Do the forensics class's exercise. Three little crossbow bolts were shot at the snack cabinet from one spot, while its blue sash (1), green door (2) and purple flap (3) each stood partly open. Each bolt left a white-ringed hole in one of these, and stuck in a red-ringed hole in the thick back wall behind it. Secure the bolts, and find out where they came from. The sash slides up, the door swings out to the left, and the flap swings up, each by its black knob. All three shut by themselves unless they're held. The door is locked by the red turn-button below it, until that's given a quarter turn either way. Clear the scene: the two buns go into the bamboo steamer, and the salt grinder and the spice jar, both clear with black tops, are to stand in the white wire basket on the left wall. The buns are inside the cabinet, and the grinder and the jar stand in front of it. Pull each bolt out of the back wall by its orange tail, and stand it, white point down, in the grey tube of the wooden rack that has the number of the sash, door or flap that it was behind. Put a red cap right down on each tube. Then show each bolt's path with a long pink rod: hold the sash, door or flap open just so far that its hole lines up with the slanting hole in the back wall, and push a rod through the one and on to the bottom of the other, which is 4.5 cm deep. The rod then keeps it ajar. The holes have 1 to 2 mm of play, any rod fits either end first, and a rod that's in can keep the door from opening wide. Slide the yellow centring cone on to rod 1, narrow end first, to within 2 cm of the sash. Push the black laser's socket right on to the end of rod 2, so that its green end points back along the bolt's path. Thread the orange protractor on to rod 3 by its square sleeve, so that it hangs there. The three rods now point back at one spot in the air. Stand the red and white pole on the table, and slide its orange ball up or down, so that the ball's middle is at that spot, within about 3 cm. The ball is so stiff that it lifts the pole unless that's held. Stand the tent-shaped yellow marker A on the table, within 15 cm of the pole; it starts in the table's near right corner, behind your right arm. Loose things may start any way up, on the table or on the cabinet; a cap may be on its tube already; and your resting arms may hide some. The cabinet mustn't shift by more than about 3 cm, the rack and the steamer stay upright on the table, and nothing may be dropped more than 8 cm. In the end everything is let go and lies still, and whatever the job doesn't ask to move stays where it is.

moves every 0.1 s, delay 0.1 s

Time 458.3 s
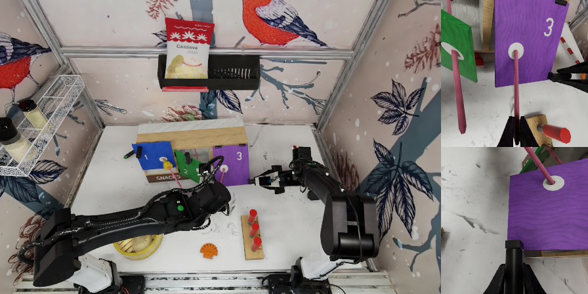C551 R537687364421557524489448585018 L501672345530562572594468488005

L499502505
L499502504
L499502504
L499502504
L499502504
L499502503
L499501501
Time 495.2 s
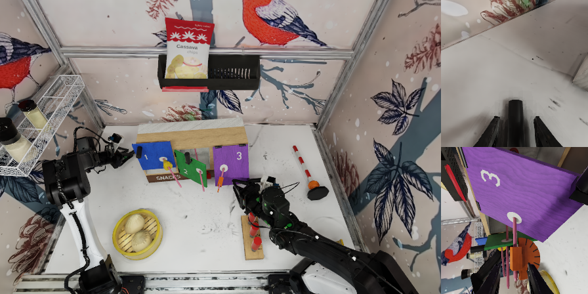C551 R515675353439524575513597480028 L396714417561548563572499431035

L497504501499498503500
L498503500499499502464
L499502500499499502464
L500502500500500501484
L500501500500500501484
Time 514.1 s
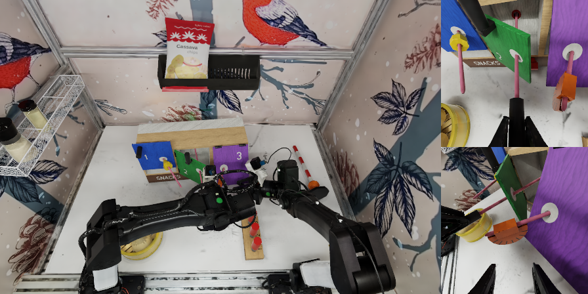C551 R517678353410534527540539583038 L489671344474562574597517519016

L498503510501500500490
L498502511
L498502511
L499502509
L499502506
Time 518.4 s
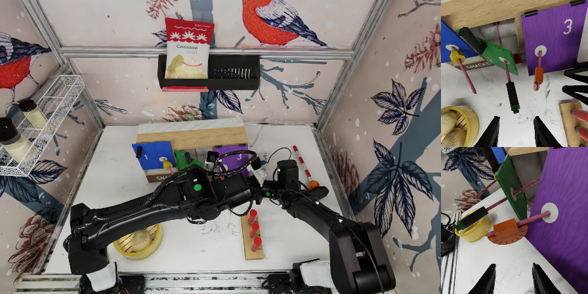C551 R517678353410534527540539583038 L492653337495574567599513493035

L505485480486529495500
R507487504497503499505 L505486483488528494505
R514475509494505498505 L504487487490526493505
R517467511492507498500 L506490489492523493500
R524465513491509496505 L507491490494523493500
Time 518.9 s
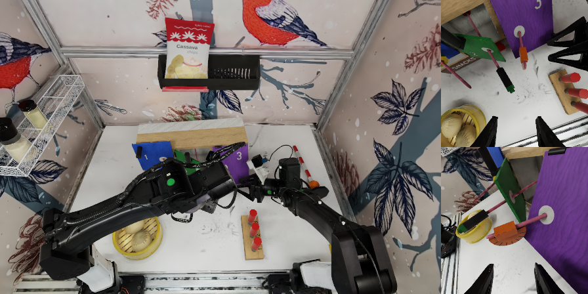C551 R519674355411534529542540581043 L491649331513584552593508464039

R528474508487509494505 L507490491495523492500
R531480506484510492500 L506489492495522491500
R536487504483511490505 L505486493496524490500
R539494502482512488505 L505486492497526489500
R532503499483510489500 L506487493498523490500
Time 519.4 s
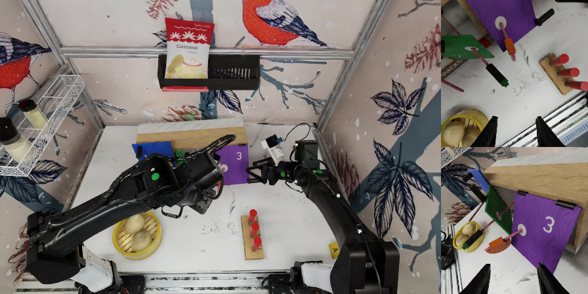C551 R531659362418543539556542571051 L490650329525588540583502444039

R534512499481509488500 L506486492499524489500
R538516499480509486500 L506485493500527488500
R532515499483508488500 L505487494500522489500
R533516497483507487508 L504485493501524487500
R535519495482507486508 L505484492502527486500
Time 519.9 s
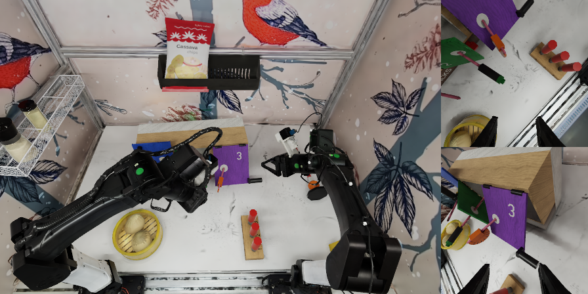C551 R545660365432560542571542556054 L488650328536589529569496427039

R530516497485505489500 L505485493502523487500
R533519496483505488500 L505483493503524486500
R535521493481505487500 L505483491503526486500
R529517495484504490500 L505484492503523487500
R532519494483504489506 L503483491504524486500
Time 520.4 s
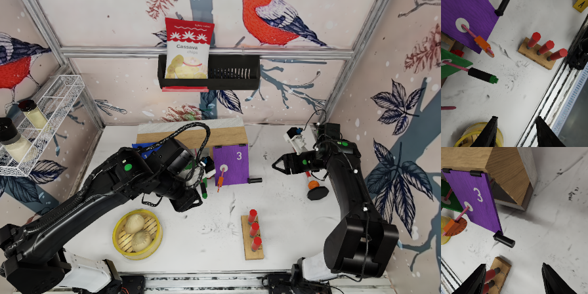C551 R558664366446576536582538543059 L486650327546587518551490414039

R534522492481504488506 L502484488504526485500
R529518493483504490500 L501485489504523485500
R532520493482504489500 L501483488505524484500
R534522491481504488500 L501483486505526483500
R530518493483503490500 L502483487505522484500
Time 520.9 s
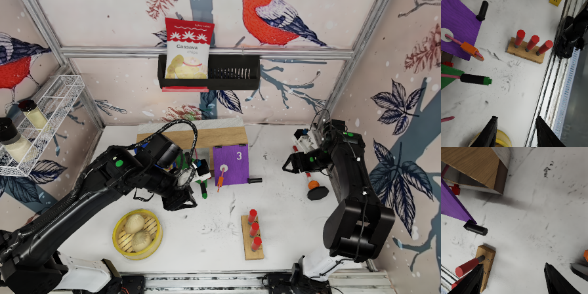C551 R570671367459587526589532531065 L483650325556583506531487406039

R533521493482503489500 L501484485505523483500
R535522493481503488500 L500484483506524483500
R532520493483503489500 L500484485505522483500
R534523495483504489500 L500483484506522482500
R535524495483504488500 L500483483505523481500
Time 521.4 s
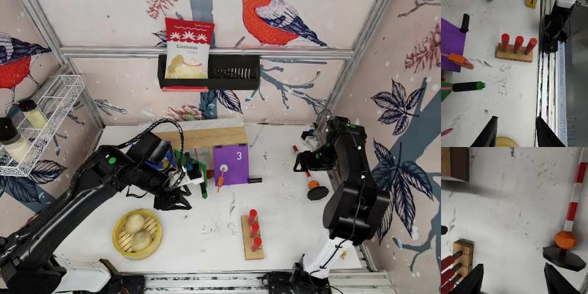C551 R583678369475596515595522522065 L481649324564577496510486401039

R535522497484503488500 L500483483505521481500
R536525499484504487500 L500482483506520480500
R536525499485504487500 L501482482506520479500
R534524500486504488500 L500481483506519479500
R527520498487504491500 L501480485505516481500
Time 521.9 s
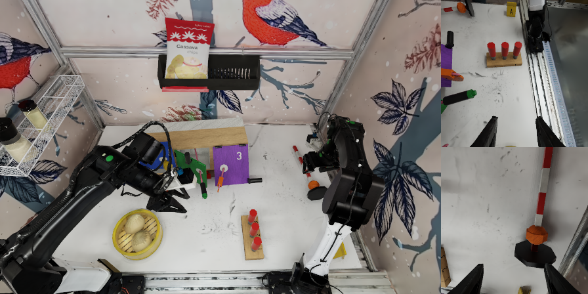C551 R596686373491600503598508516065 L479649321571569485490488401039

R519520496487503493500 L502481486505514482500
R512520494487503495500 L502482487504513483500
R507521492487502497500 L502484488503511484500
R504520491487502498500 L502484489503510485500
R503517491488502499500 L502486490502509486500
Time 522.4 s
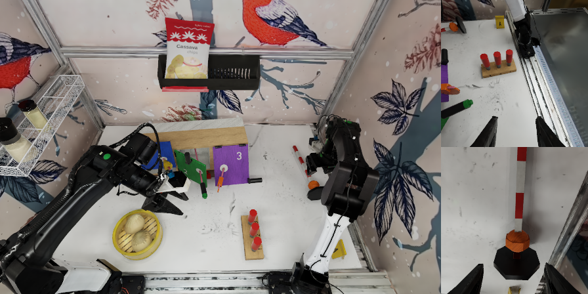C551 R603693375500600495599501513065 L478647318576562478477493403039

R502514491489502499500 L502486491502508487500
R501512491490502500500 L502487492501507488500
R501512491490502500500 L503487493501506488500
R500513491490501500500 L503488494500506488500
R499512491490501500500 L503488495500505489500
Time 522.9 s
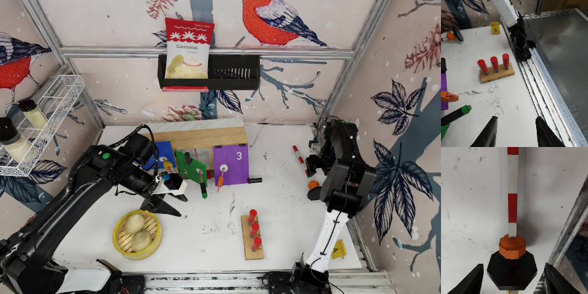C551 R605697376502600491599499512065 L478646317577558475472497404039

R498509490491501500500 L503489495500504490500
R497506490492501501500 L504488495500504490500
R497505490492501501500 L504488495500503490500
R496504490492500501500 L503489496500502491500
R496505490493500501500 L503491496500502493500
